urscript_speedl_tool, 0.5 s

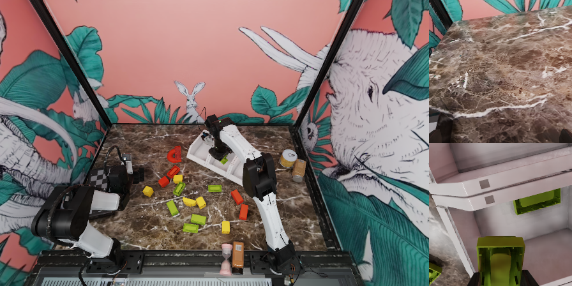R 39 781 549, 5 99 13, 69 -13 71, 30. L -397 805 504, -21 42 88, 97 20 14, 91. Camera 887, 1 77 63, 100 -1 0

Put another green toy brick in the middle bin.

speedl(in_tool([-0.001, 0.013, 0.044, -0.02, 0.02, -0.20]), a=5) # right
rq_move(255) # right
speedl(in_tool([0.000, 0.000, 0.000, 0.00, 0.00, 0.00]), a=5) # left
rq_move(0) # left
